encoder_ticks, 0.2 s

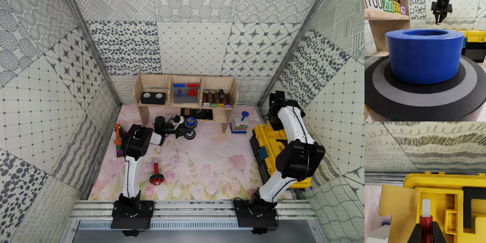R joints -13 101 98 -69 30 72, 366 -469 229, 14 -55 -82, -99 -5 -13, 14. L joints -17 126 63 64 69 2, 410 16 143, 6 -100 0, -100 -6 -2, 24. Camera -122 72 881, 62 -1 -78, 0 -100 1
1900,3195,3165,1260,2391,2868,14,1860,3485,2762,2772,2835,2069,24

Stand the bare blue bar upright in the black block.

1900,3195,3165,1260,2391,2868,0,1860,3488,2770,2806,2842,2066,0
